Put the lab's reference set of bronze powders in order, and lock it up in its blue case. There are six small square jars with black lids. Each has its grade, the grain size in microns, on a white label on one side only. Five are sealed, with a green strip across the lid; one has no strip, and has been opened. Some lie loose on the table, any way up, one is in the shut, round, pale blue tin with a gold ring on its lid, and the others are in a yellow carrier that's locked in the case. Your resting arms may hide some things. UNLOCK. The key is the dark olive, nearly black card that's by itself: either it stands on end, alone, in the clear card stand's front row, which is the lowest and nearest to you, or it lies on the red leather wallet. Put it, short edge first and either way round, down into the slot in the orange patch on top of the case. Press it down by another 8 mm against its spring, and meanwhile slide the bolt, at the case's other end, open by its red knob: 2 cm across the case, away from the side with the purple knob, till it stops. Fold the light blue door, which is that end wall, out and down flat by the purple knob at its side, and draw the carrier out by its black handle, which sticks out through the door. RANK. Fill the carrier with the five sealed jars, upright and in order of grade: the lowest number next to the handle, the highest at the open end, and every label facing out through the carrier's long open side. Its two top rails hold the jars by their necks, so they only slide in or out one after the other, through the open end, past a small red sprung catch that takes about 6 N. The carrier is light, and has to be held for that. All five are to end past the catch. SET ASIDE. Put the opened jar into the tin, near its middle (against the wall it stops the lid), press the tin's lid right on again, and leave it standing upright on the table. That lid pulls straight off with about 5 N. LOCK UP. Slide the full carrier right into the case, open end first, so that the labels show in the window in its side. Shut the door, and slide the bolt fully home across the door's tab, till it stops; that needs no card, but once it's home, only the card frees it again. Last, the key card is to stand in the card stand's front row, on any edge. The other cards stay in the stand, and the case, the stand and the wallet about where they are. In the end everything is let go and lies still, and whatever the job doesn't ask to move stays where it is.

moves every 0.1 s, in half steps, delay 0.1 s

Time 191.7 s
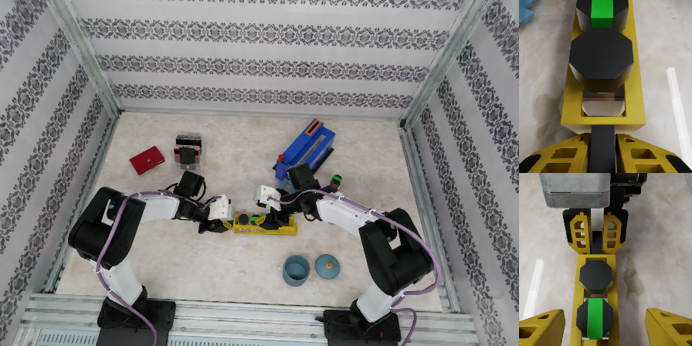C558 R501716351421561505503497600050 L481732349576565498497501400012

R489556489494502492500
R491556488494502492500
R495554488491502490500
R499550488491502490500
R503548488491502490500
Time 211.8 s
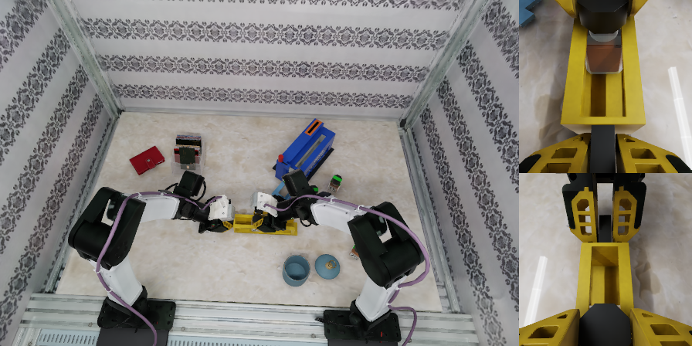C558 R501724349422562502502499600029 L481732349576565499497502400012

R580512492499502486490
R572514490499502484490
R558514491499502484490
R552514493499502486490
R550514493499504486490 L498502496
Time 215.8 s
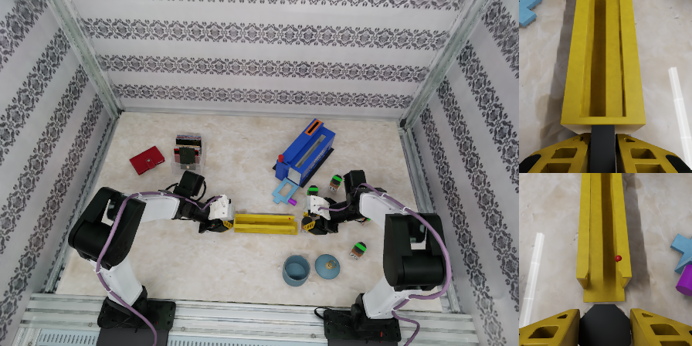C558 R538725347426567505504497600029 L481732349576565499497502400012

R500488496494498508490 L498500496
R494488496495498510490 L498502496
R488488499495498510490 L498502496
R486488499495498510490 L498502496
R486490499495498510490 L498502496
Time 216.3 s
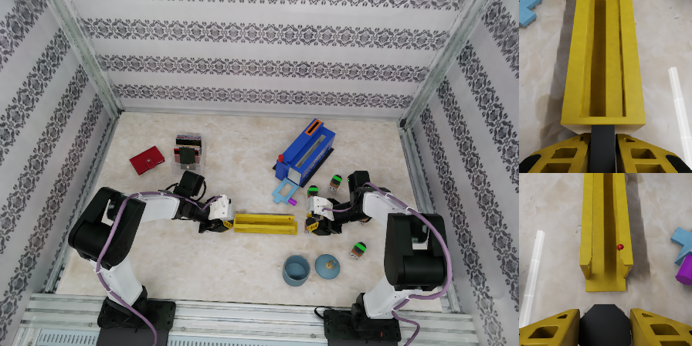C558 R540725347426567505504496600029 L481732349576565499497502400012

R486490499495498510490 L498500496
R486490501495498510490 L498502496
R486490501495500510490 L498502496
R486488499497500510490 L498502496
R488490499499500510490 L498502496
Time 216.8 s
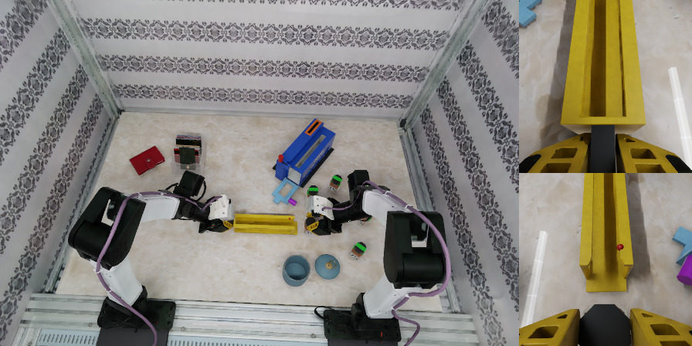C558 R540725347426567504503498600029 L481732349576565499497502400012

R490490501500500508490 L498502496
R492490502500500506490 L498502496
R494492502 L498502496
R496494504 L498502496
R498494504 L498502496
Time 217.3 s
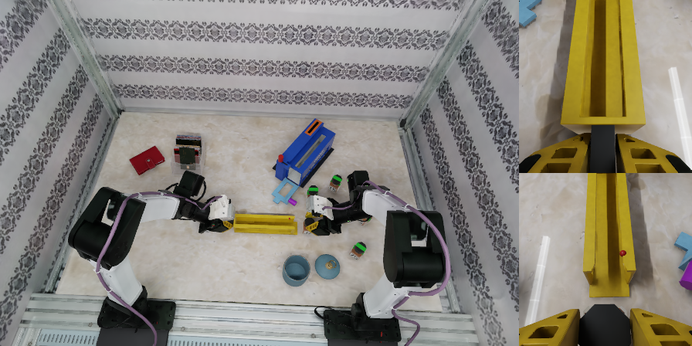C558 R539724346424565503503500600029 L481732349576565499497502400012

R498496504 L498502496
R500496504 L498502496
R500498504 L498502496
R500498504 L498502496
R500498504 L498502496
L498502496
L498502496
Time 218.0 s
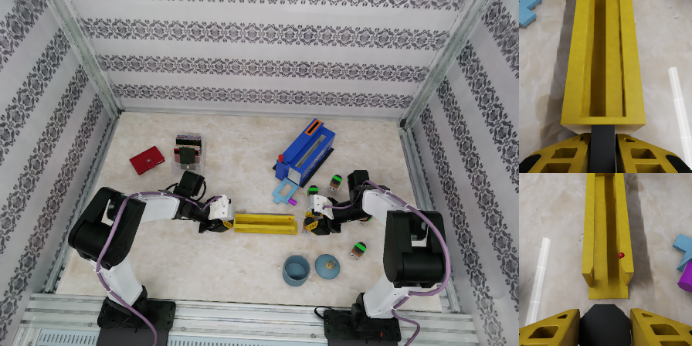C558 R539724347423564503504500600030 L481732349576565499497502400012

L498502496
L498502496
R512482493502502500490 L498502496
R523464489502506500490 L498502496
R522466455502532500490 L498502496
R518472427504558502490 L498502496
R509488433502550502490 L498502496
R509500482502534500490 L498502496
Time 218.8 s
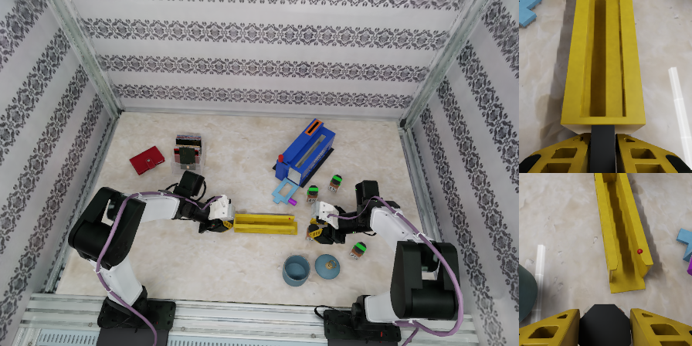C558 R541719336424563513518501598030 L481732349576565499497502400012

R509504528506518498490 L498502496
R509510524506510496490 L498500496
R509512518506506494490 L498502496
R509512514506504494490 L498502496
R509512510506504494490 L498502496
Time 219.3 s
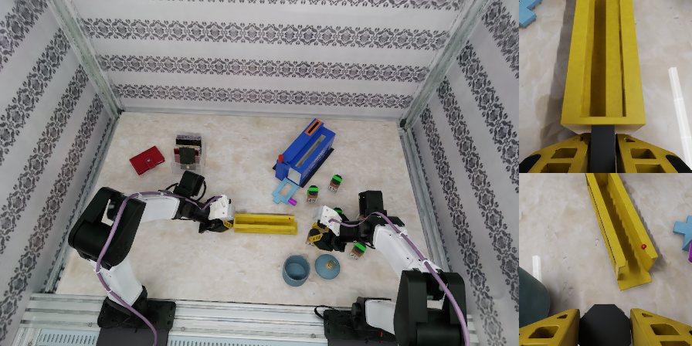C558 R541718336425563521528502596029 L481732349576565499497502400012

R506510504 L498502496
R504506500 L498502496
L498502496
L498502496
L498502496
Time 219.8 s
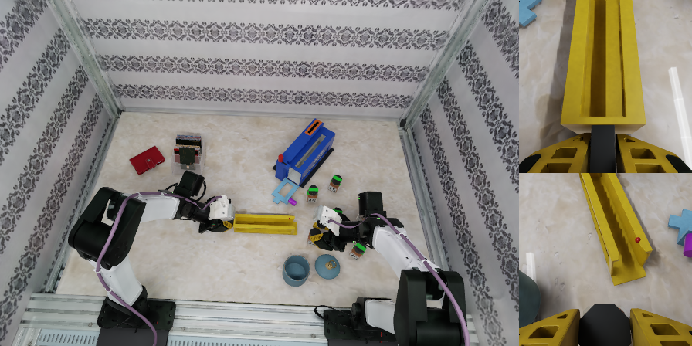C558 R542720337427564523530500595029 L481732349576565499497502400012

L498502496
L498502496
R498514500 L498502496
R496532502 L498502496
R498538502 L498502496
R498536504 L498502496
R498520506 L498502496
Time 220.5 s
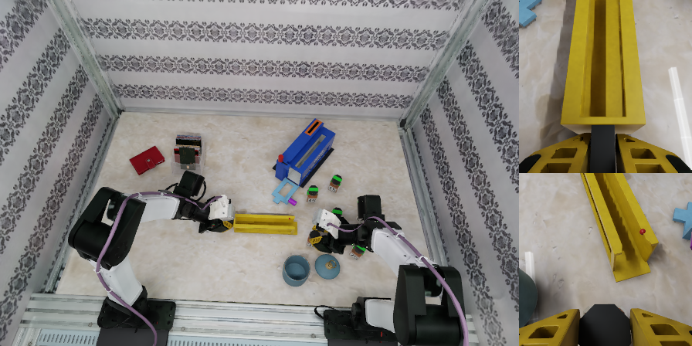C558 R542724336427564523530500595029 L481732349576565499497502400012

R498510508 L498502496
R498506506 L498502496
R498506502 L498500496
R498508500496500500522 L498502496
R498508500496500500522 L498502496
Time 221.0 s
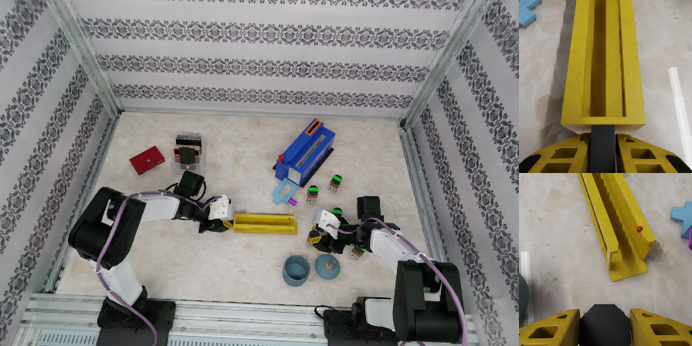C558 R542725337427564525530498595030 L481732349576565499497502400012

R498506498496500500519 L498502496
R498504498 L498502496
L498502496
L498500496
R506490498 L498500496
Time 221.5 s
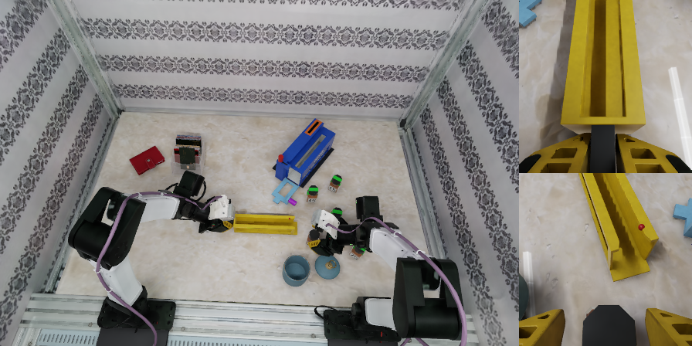C558 R542726337427564524530499595050 L481732349576565499497502400012

R512480495 L498502496
R526454491 L498502496
R537428488 L498502496
R535410486492500496500 L498502496
R525410475476502493500 L498502496
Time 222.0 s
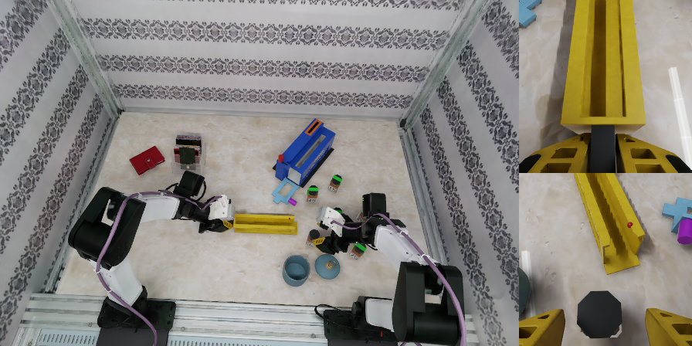C558 R546720338428565526532498595050 L481732349576565499497502400012

R506438468447512481500 L498502496
R502464462424526466500 L498500496
R494486462415540450505 L498502496
R498500464411556441505 L498502496
R506506470422570430505 L498502496
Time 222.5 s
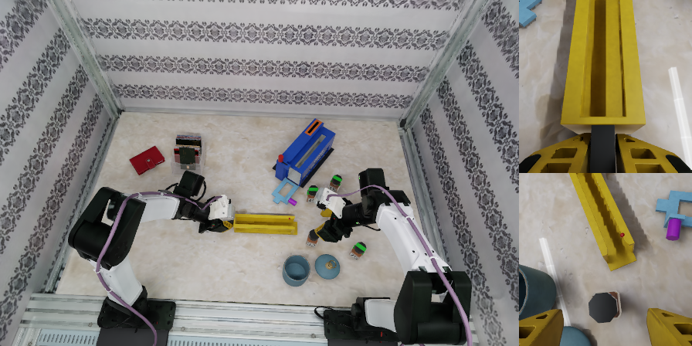C558 R544709339441580512541516590053 L481732349576565499497502400012

R515502475436580421500 L498502496
R519498481460588416500 L498502496
R521494487477592411500 L498502496
R531496488489572433500 L498500496
R542494494494550454500 L498502496
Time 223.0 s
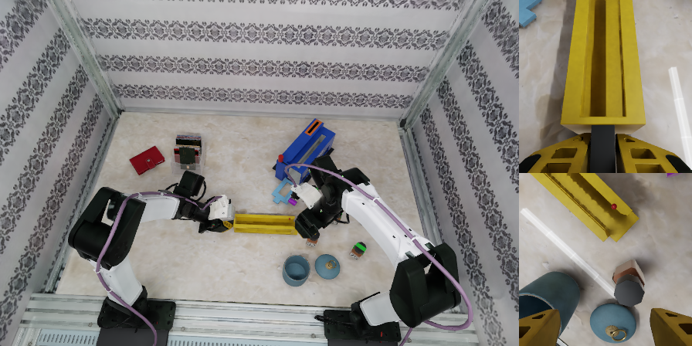C558 R538709337481598502578514562056 L481732349576565499497502400012

R550494493496534470500 L498502496
R542492494497520480500 L498502496
R532490494497512484500 L498502496
R528490495497506488500 L498502496
R522490495497504490500 L498502496
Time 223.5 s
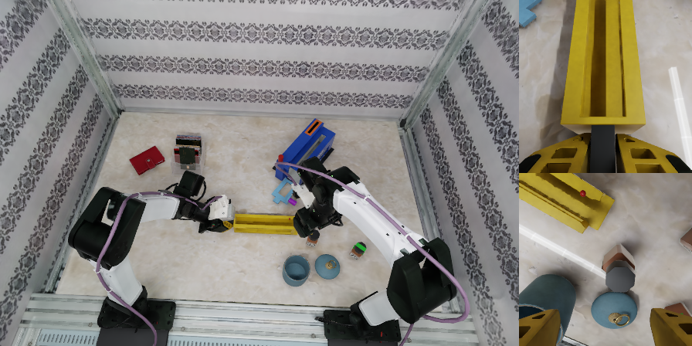C558 R542709337494600503588504548056 L481732349576565499497502400012

R514494495498502494500 L498502496
R508498496 L498502496
L498502496
L498502496
L498502496
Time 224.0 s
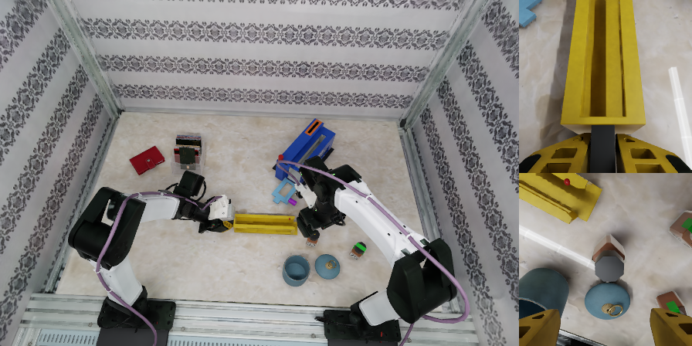C558 R544708336498600501589501546056 L481732349576565499497502400012

L498502496
L498502496
R500526502 L498502496
R502548504 L498502496
R502552504 L498502496
R498556508502500502500 L498502496
R495552516506500504500 L498502496
R495554516506500504500 L498502496
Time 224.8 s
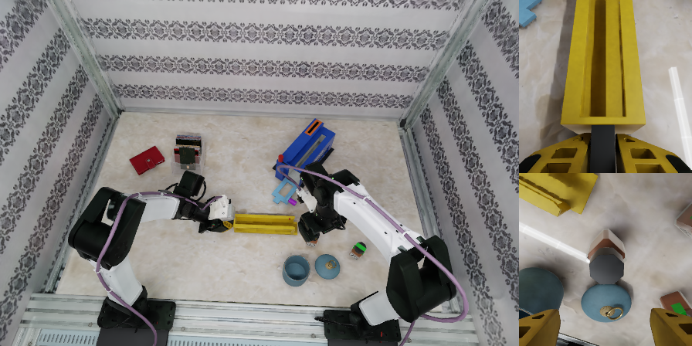C558 R546714335499600499589501545056 L481732349576565499497502400012

R495548514 L498502496
R493542514506500504500 L498502496
R493536514506498504500 L498502496
R495534512 L498502496
R495534510 L498502496
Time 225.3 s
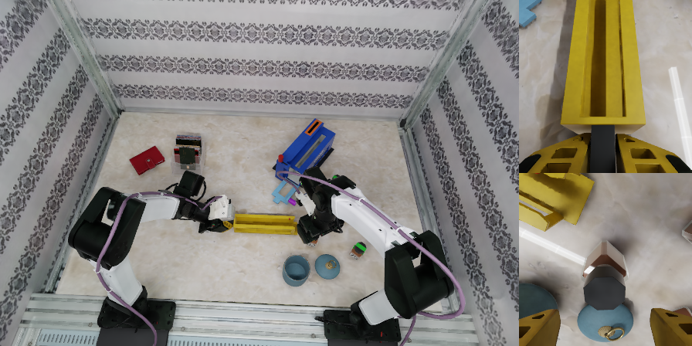C558 R546720336499600500590501544056 L481732349576565499497502400012

R494534508 L498502496
R494534506 L498502496
R494526506 L498502496
R496522506 L498502496
R496518506 L498502496
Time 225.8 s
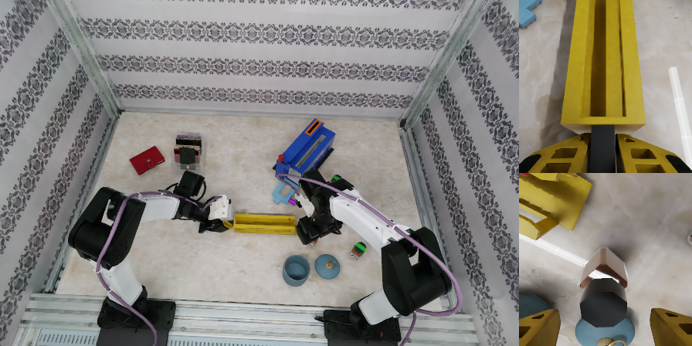C558 R546723336499600501590501544056 L481732349576565499497502400012

R496516504 L498502496
R496516502 L498502496
R496516502 L498502496
R496514502 L498502496
R496508502 L498502496
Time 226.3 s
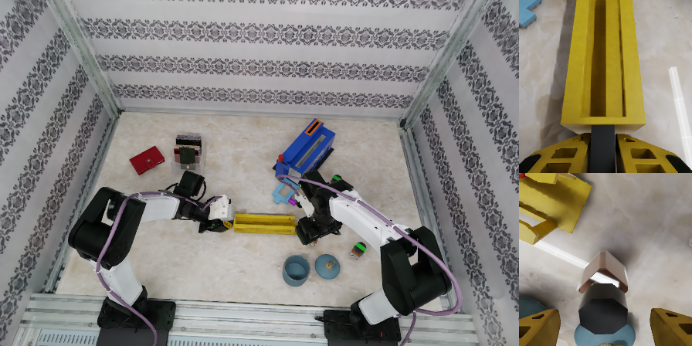C558 R546725336498600501590501544056 L481732349576565499497502400012

R496504502 L498502496
L498502496
L498502496
L498502496
L498502496
